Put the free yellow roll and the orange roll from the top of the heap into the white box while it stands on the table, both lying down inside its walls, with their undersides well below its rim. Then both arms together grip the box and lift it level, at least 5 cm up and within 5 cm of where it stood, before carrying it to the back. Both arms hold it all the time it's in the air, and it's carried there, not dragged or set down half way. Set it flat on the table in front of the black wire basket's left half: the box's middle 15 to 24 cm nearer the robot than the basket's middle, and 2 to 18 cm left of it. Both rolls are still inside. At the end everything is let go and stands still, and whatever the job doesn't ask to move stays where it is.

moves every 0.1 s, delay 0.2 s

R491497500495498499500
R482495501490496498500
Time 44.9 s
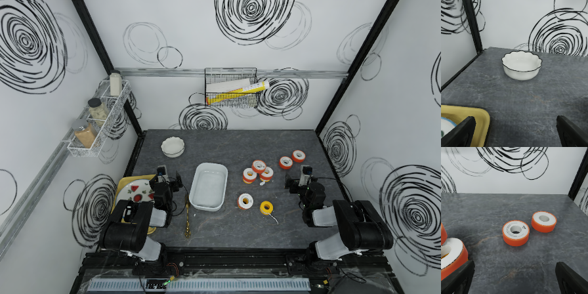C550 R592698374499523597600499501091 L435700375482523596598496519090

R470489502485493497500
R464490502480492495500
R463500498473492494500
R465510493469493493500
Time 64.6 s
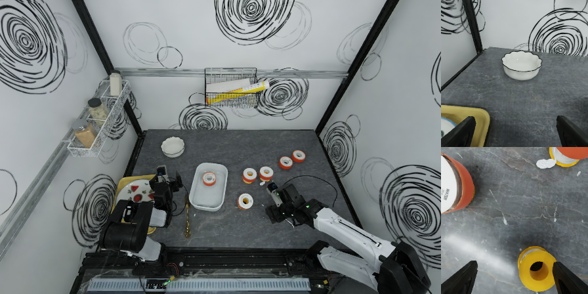C550 R561708336480588544588496547084 L435700375482523596598496519090

R517503479494495500500
R513504480494495501500
R506503483495495501500
R503505486496495502500
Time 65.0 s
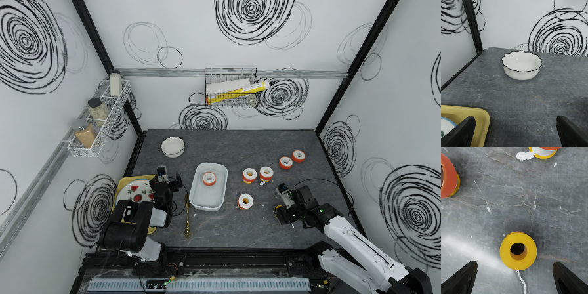C550 R570705333482587546589495545084 L435700375482523596598496519090

R502508488496495502500
R504509489496497502500
R503509490497497503500
R502507492497497503500
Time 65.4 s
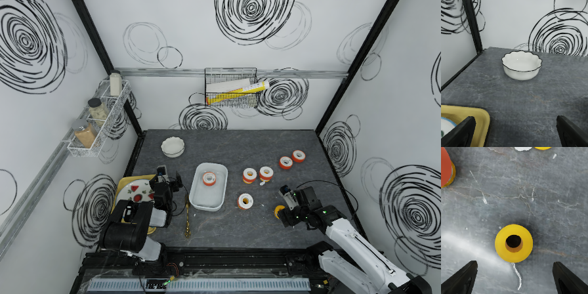C550 R572707332482588544588495546084 L435700375482523596598496519090

R500505493498496503500
R497503494498496503500
R495502494498496504500
R495501494498497504500
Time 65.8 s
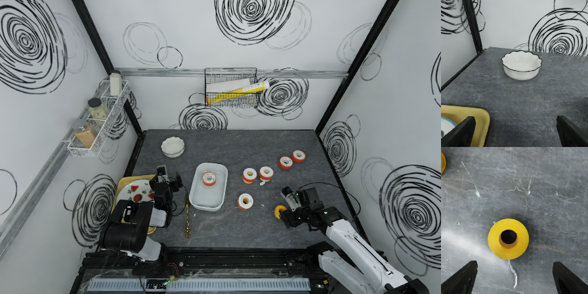C550 R575708331483589543588495546084 L435700375482523596598496519090

R495501494499498504500
R495501494499498503500
R495501494499498503500
R496501495499498503500
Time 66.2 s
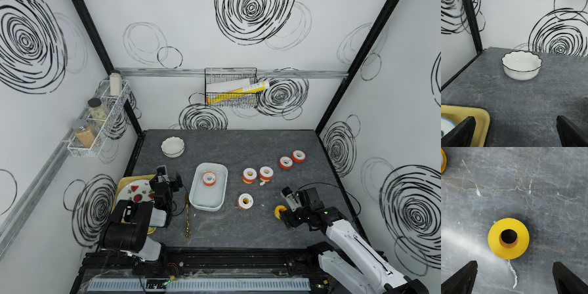C550 R575709331482589542588495547084 L435700375482523596598496519090

R496501495499498503500
R496501495499498503500
R496500495499498503500
R496500495499498504500
R496500496499498504500
R495500495499498504500
R495500495499498503500
R495500495499498503500
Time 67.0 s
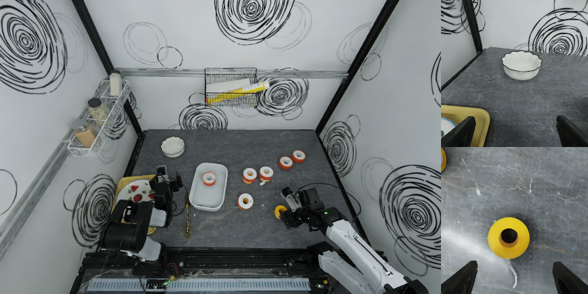C550 R575709331482589542588495547084 L435700375482523596598496519090

R495500495499498503500
R496500495499498503500
R496500495499498503500
R495500495499498503500
R495500495499498503500
R496500495499498503500
R496500495499498503500
R496500495499498503500
R495500495499498503500
R495500495499498503500
R496501495498499503500
R496501495498499503500
R496501495498499503500
R491515499498498503500
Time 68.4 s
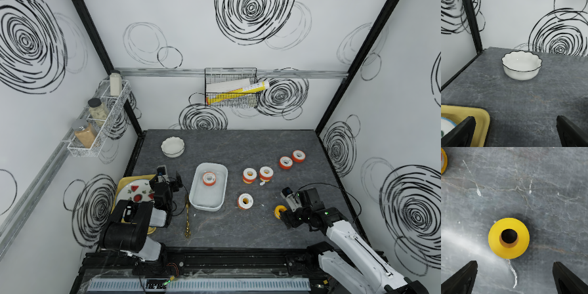C550 R575709331481588543588495548084 L435700375482523596598496519090

R486528503498498503500
R487525503499499503500
R488523509
R489517517504501504500
R489514518504501503500
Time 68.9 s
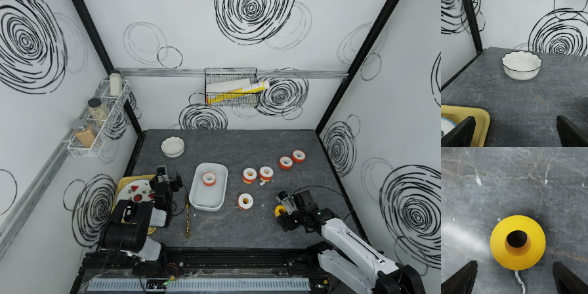C550 R572717329481591537587498550084 L435700375482523596598496519090

R490512514503501503500
R493505510503500503460
R498506501501501501460
R501506496499501500460
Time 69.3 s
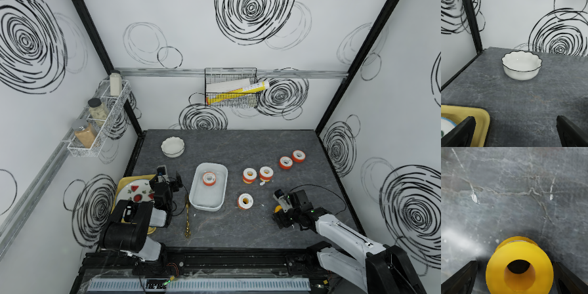C550 R569721335478589541587499550075 L435700375482523596598496519090

R502506495498501499460
R502506494497500499460
R502506494497500499460
R501490494
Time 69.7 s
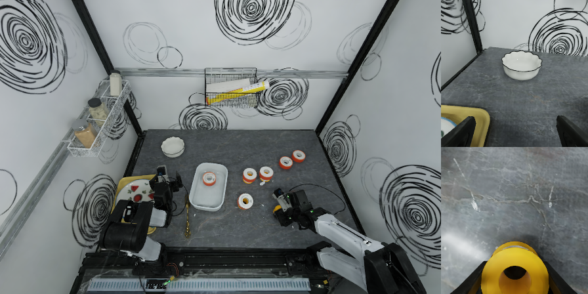C550 R569721336477587543587499549057 L435700375482523596598496519090

R500475495
R498453497
R494435501
R485433501
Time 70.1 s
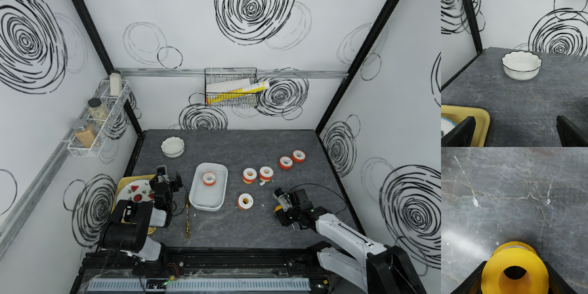C550 R569718336478588542587498549057 L435700375482523596598496519090

R478440497495501500490
R470464495493501499490
R467482497493503498490
R466493500494505498490
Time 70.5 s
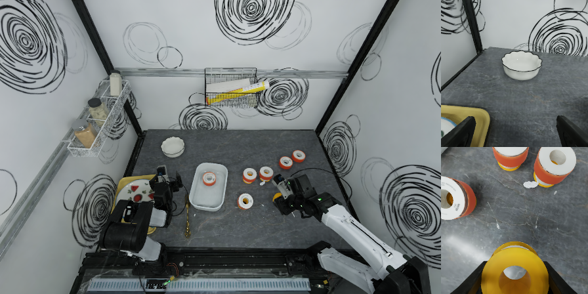C550 R562695340476586545586497552057 L435700375482523596598496519090

R479495502496506499490
R477492508499506501490
R471492510501505502490
R460493512501503501490
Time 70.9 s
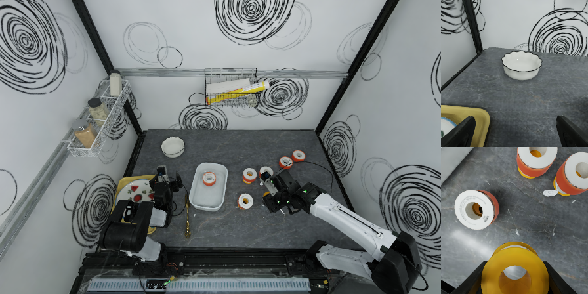C550 R551693340478589539585498552057 L435700375482523596598496519090

R468492510501503502490
R468490513502504503490
R465490514503504503490
R456491515502503503490
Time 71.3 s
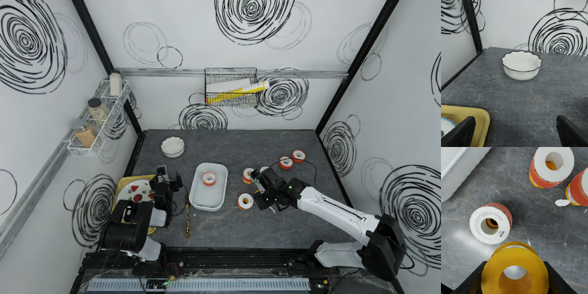C550 R542694342480590538585497552057 L435700375482523596598496519090

R466493512502503503490
R468492512502504503490
R466492512502504503490
R456492514502503502490
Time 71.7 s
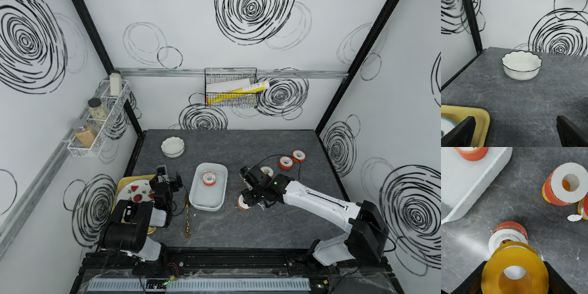C550 R531694346479590539586498551057 L435700375482523596598496519090

R467494510501502502490
R469495509
R468495510501503501490
R458494512
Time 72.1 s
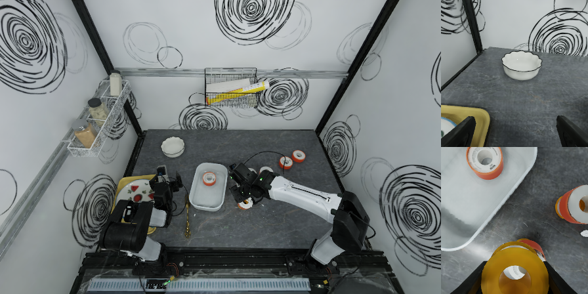C550 R519693349479589540586498551057 L435700375482523596598496519090

R469496508
R472498506
R472498507
R461497510
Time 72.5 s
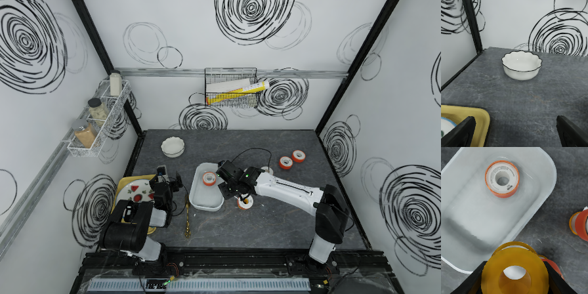C550 R508693353477588541586499551057 L435700375482523596598496519090

R471499506
R474502504
R476503504499502498490
R471503507
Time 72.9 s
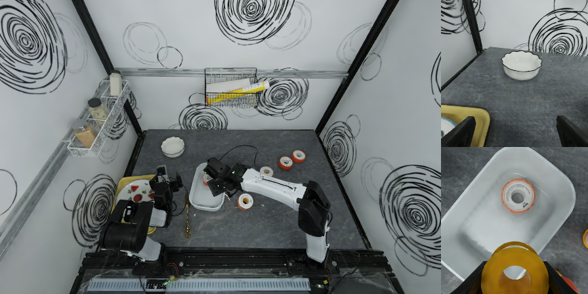C550 R496692356477588541586499550057 L435700375482523596598496519090

R473504505
R486504501499501498490
R492507500499502498490
R496509500499502498490
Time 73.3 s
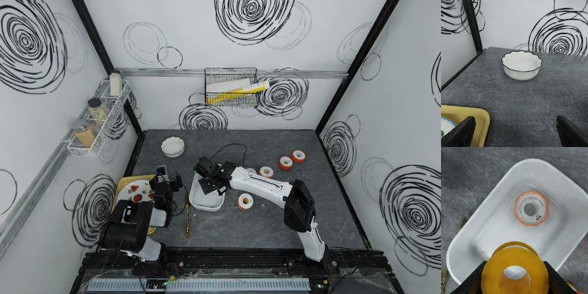C550 R486693359476588541586500550057 L435700375482523596598496519090

R493511501
R492511500
R492509500
R492506501
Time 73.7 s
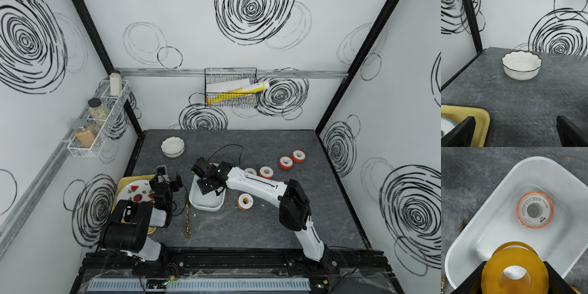C550 R485696360478589541587499550057 L435700375482523596598496519090

R491505502
R490505503
R491503502
R492501501
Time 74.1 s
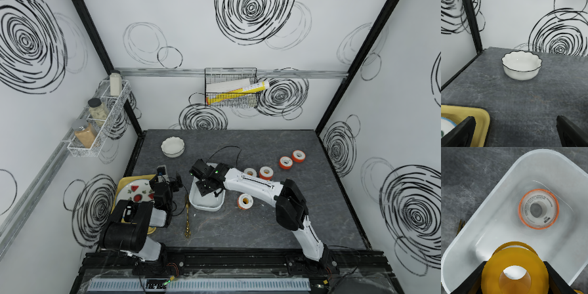C550 R484699360479589540587498550057 L435700375482523596598496519090

R494499501
R494498501
R495499501
R495499501
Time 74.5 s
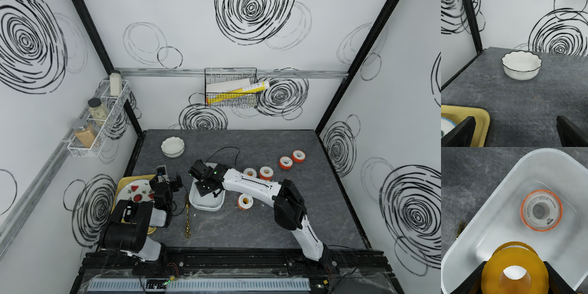C550 R483700360479589540587498550057 L435700375482523596598496519090

R495499501
R495499501
R495499501
R495499501
R495499501
R495499501
R497499500
R499500500
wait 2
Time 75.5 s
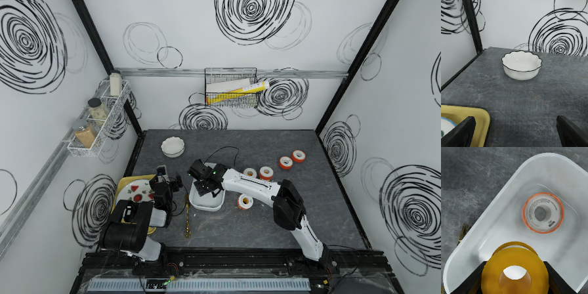C550 R482700360479589541587499549057 L435700375482523596598496519090

R500515502
R500530503500499499490
R501532502
R503541501
R502541502
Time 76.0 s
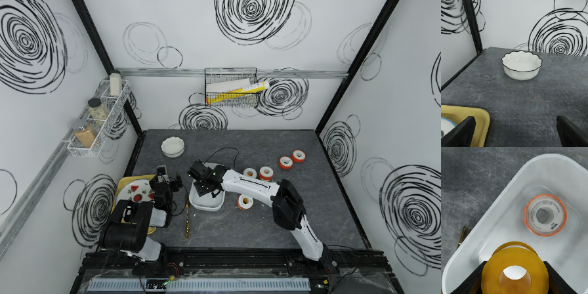C550 R481701360477588542587499549057 L435700375482523596598496519090

R501539502
R501538502
R501529502
R501521502
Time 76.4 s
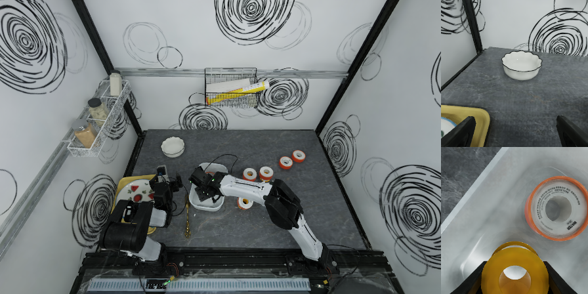C550 R482715360479589540587498549057 L435700375482523596598496519090

R500513502
R501509502
R504509501500499499516
R506509499499499498516
